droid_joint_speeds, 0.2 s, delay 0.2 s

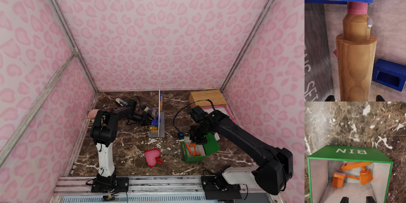R joints 32 76 66 -73 -9 -65, 186 -159 156, 0 19 -98, 99 12 2, 21. L joints -14 118 73 -28 61 -22, 359 67 80, -6 -88 -47, 1 -47 88, 45. Camera -114 59 873, 64 1 -77, -1 -100 -2

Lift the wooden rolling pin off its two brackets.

[0.48, 0.34, 0.13, 0.20, 0.11, 0.29, 0.76, -0.01, -0.01, -0.01, 0.02, 0.00, -0.01, 0.50]
